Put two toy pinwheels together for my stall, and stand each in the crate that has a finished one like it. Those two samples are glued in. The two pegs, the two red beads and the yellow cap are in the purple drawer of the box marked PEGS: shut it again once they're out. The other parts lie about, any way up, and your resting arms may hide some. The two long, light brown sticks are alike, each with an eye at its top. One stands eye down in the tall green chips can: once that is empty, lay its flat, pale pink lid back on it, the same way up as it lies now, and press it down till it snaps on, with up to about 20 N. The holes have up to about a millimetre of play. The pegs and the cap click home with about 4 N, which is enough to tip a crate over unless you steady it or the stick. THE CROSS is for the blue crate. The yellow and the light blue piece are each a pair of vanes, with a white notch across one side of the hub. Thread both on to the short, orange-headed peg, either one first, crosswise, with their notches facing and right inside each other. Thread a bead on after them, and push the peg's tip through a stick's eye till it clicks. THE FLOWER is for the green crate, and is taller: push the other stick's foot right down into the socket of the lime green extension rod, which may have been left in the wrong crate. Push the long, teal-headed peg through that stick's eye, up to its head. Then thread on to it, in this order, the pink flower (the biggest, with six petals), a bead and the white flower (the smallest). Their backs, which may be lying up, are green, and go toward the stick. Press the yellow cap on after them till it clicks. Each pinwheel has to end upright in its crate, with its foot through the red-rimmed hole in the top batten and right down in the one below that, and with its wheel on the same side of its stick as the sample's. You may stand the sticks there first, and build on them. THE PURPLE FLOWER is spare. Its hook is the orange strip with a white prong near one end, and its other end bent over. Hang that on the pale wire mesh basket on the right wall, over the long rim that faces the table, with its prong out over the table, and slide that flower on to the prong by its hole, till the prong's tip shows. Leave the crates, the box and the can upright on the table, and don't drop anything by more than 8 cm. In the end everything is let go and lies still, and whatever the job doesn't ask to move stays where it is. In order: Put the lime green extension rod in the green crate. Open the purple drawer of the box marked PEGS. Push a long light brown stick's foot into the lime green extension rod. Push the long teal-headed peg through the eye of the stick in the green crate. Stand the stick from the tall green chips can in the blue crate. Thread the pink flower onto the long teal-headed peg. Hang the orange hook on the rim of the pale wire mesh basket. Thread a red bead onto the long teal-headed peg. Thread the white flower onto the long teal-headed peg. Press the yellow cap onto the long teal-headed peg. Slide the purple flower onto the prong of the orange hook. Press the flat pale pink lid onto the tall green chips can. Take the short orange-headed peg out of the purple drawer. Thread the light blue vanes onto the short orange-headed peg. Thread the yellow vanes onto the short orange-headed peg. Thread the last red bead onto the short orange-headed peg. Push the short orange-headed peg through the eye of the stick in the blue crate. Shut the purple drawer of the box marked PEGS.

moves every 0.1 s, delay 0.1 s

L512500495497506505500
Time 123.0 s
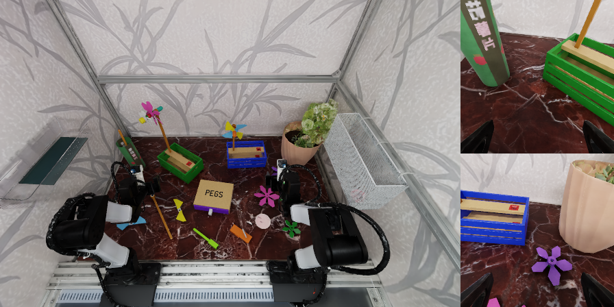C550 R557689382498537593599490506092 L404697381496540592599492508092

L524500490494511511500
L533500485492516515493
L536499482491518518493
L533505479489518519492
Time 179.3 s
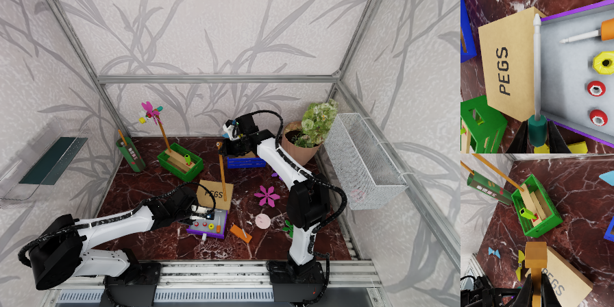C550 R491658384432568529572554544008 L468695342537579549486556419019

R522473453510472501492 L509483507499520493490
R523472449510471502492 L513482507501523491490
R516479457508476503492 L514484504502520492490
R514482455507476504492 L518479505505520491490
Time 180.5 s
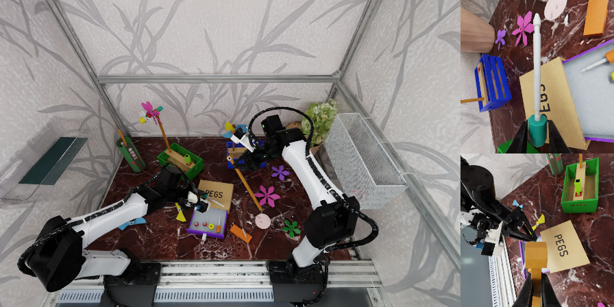C550 R505645353420560500531541586008 L476681348572563529467567434019

R505494439504479506492 L521471505505517490490
R501497438504479507492 L520471503505518489490
R498499439503479507492 L518473502504517489490
R493502441503478508492 L516474500504517489490
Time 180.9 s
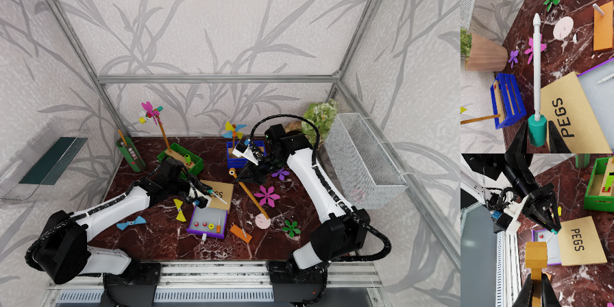C550 R507645338420559489514536592008 L482673350581555520465574442019

R490504443502479510492 L515474499504517488490
R489506446502480510492 L514474499504516488490
R492502460501486509492 L510480500503512491490
R491503471501487509492 L509480499503512491490
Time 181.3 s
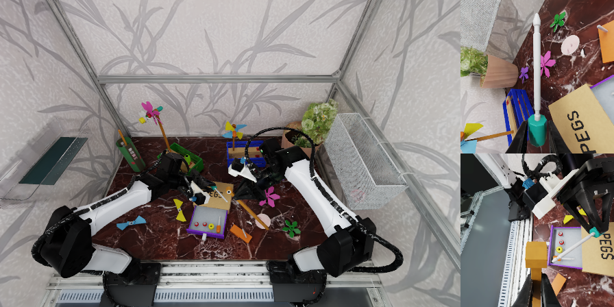C550 R504649324421556475495534594008 L486667350588545511466579449019

R489506479501487510492 L508480498503512491490
R488510480500487509492 L507480500503512490490
R489509483500488509492 L506482500503511491490
R492504488499491508492 L504487500502508493490
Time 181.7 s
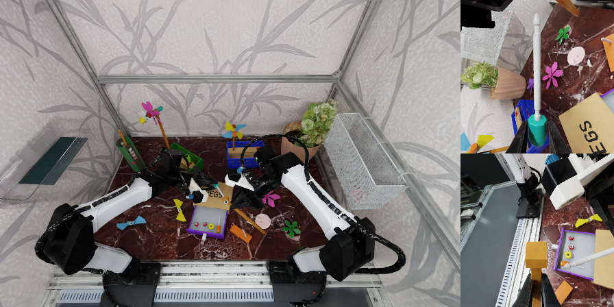C550 R502653320422554469484531594008 L488662349592538503468582453019

R495500491499494507492 L503488500502508494490
R497497492498496505492 L503487500502508494490
R498496491497497504492 L503487501503508494490
R498496490496498504492 L502487501503508494490
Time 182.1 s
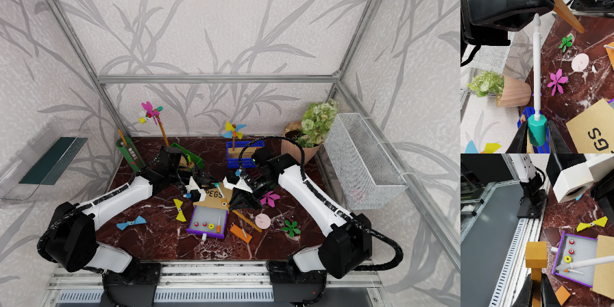C550 R501654320421552468480528594008 L489659348594533498470585457019

R498496490496498504492 L502488501502507494490
R499497492496498503492 L502488501502507494490
R500497494498499502492 L502490501502506495490
R500497496 L501493502501505496490
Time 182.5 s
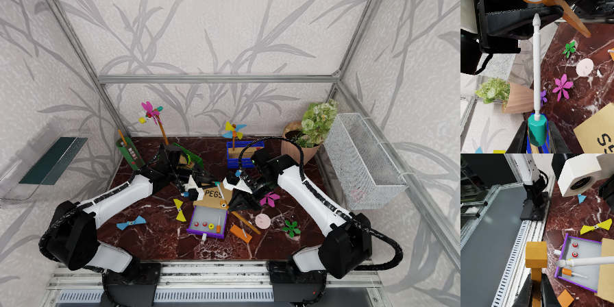C550 R500653319420549465477530593008 L489656347596528494472587460019

R501499497 L500495503501503497490
R501499497 L500497504
R501500498 L500498504
L500499504
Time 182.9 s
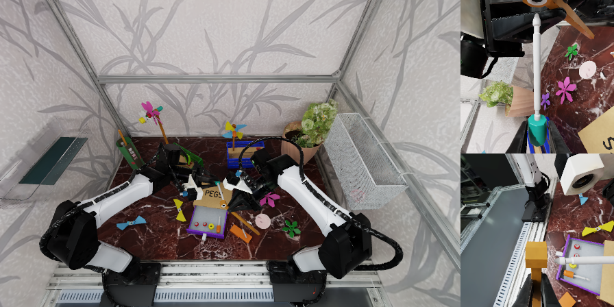C550 R500653318420548464477530592008 L490655347596526492473588462019

L500500503
L500499502
hold
hold
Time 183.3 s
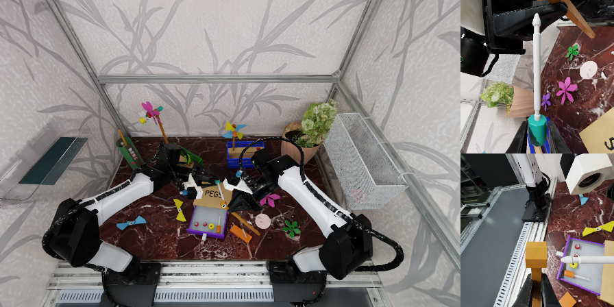C550 R500653318420548464477530593008 L490654348596526491473589462019

hold
hold
L499502500
R501501503
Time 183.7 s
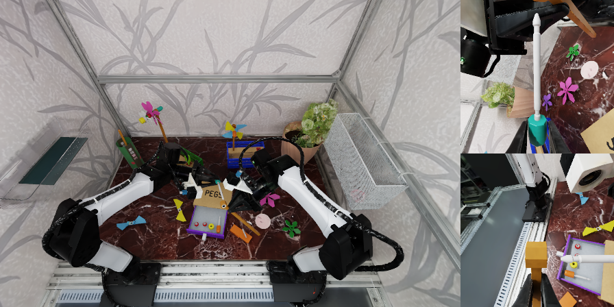C550 R500653318420548464477531592008 L490654348596525491473589462019

R501501505
R501501507500501500492
R501501509500502500492
R500501508
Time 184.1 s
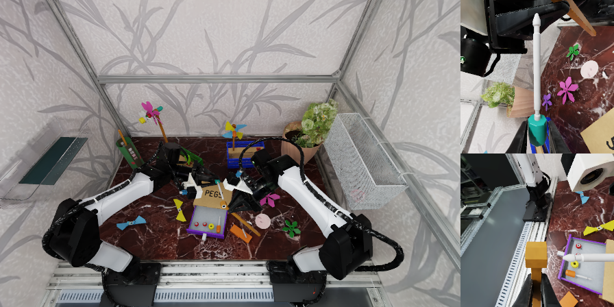C550 R500653317420548464477531592008 L489654348596526491473589462019

R500501508
R500501508
R500501507
R500501507
R500501507
R500501506
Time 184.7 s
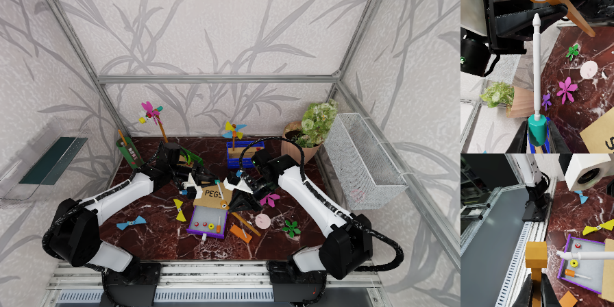C550 R500653318420548465478532592008 L489654348596526491473588462019

R499500505
R499498503
R499498502
R499498501
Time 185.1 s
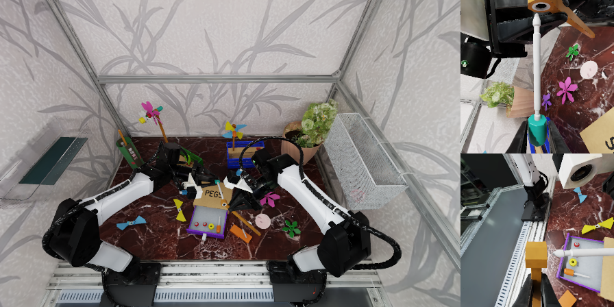C550 R500653319420548465479532592008 L489654348596526491473588462019

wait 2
R500499502
R500499503
R500500504
R500501503499501499492
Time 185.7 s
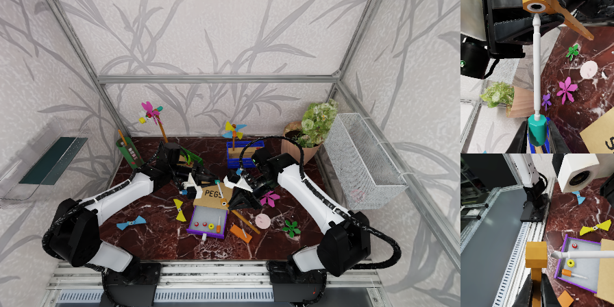C550 R500653320420548465478530593008 L489654348596526491473588462019

R500502503
R499502503
R499502505
R499503505498501499492
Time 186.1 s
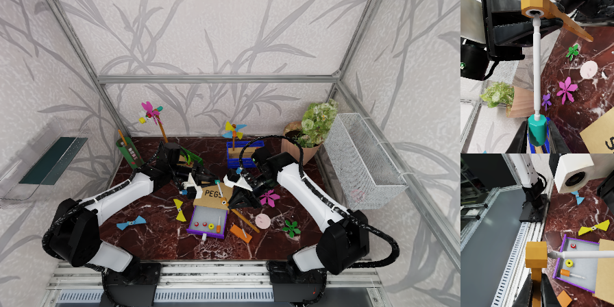C550 R500653321420548465479531593008 L489654348596526491473588462019

R499503507498499499492
R499504507499497500492
R499502505
hold
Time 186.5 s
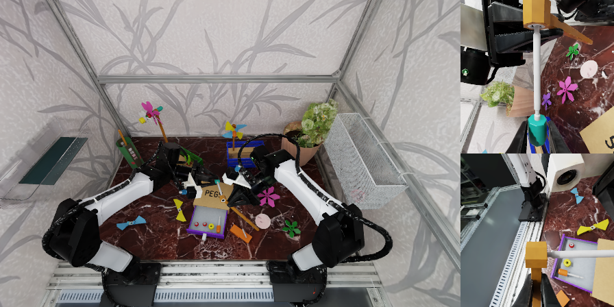C550 R499654324420548464477531592008 L489655349596526492473588462019

L502500498
L502500498
hold
hold
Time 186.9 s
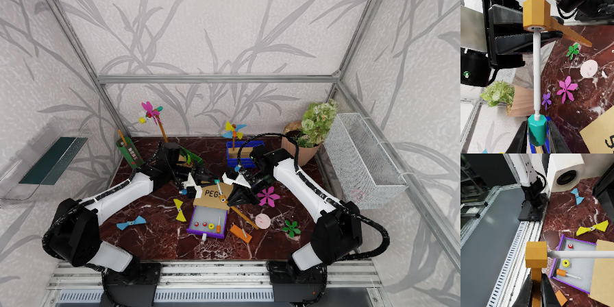C550 R499654324420548464476530592008 L489655349596526492473588462019

hold
hold
R500503506501501500492 L501496494499503499490
R499506514502502499492 L503493488499506497490
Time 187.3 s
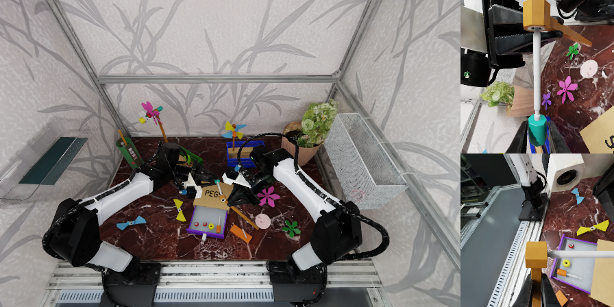C550 R499654324421548463476531592008 L489655349596526492473588462019

R498508519503502499492 L503491484499508496490
R498511524505503498492 L504489481499509495490
R498511523505502499492 L504489481499509496490
R498510521505502499492 L503490483499508496490
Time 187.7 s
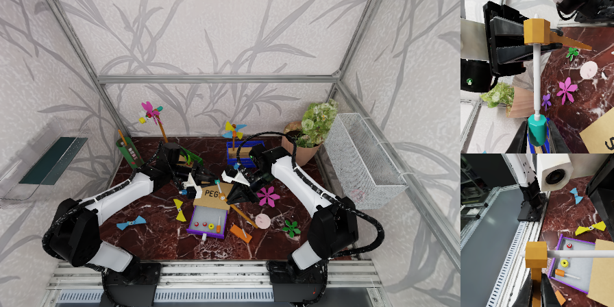C550 R499655326420548463477532592008 L489655348596525491473588461019

R498509521505502499492 L502490486500507496490
R498509521504502499492 L501491489500506497490
R497509523504501499492 L501493491500505498490
R496510526504501499492 L500494493500503498490
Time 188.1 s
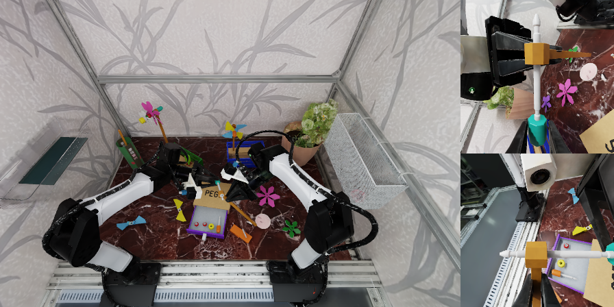C550 R498657330420548463477533592008 L490654348596525490473588462019

R495511528504501499492 L500494493500503498490
R495511528505501499492 L501494493500503498490
R495511528505501500492 L501494493500504498490
R496510526505501500492 L500494493500504498490
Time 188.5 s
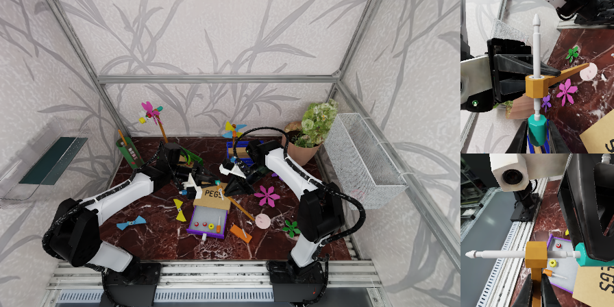C550 R496659337420548463477533592008 L490654348596525490473588461019

R497509520505501500492 L500494493500504498490
R498508518505501500492 L501493491500505498490
R499508517505501499492 L501493490500505498490
R499508519505501499492 L501492490500505497490
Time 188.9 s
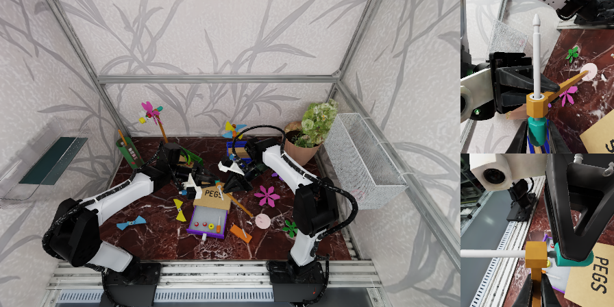C550 R495660340420548463476532592008 L490654347596525490473588462019

R499508518504501499492 L501492490500505497490
R500508518505502499492 L502492490500505497490
R500509519505502499492 L502491488500506497490
R500510521506503499492 L502491487499506497490
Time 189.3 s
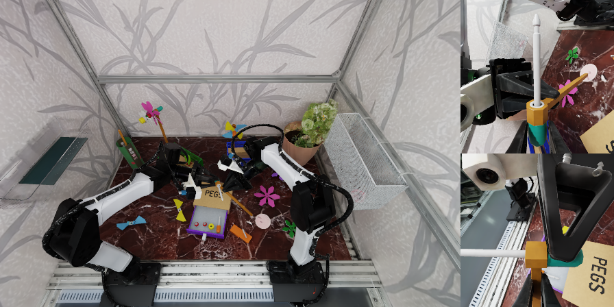C550 R495661341421548462476533591008 L490654347596524489473588462019

R500510521506503499492 L502491487499506497490
R500509520506503499492 L502490486499507497490
R500509520506503499492 L502490486499507497490
R500509519506503499492 L503490486499507497490
